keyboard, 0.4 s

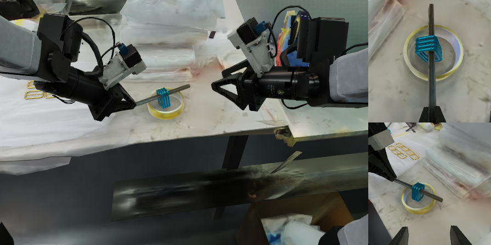R 87 365 431, -78 39 49, 54 2 84, 45. L -105 437 431, 62 70 35, 48 1 -88, 7. Camera 484, 2 75 66, 100 -3 0

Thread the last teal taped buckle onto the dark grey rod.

L> x7
